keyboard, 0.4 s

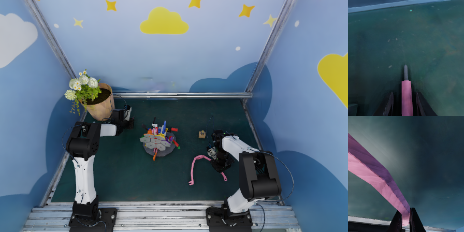R 250 847 327, 14 98 -17, 89 -5 44, 8. L -287 876 678, 16 64 75, 98 -1 -19, 33. Camera 889, 0 77 63, 100 0 0

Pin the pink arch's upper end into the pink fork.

R> x8 L> d1
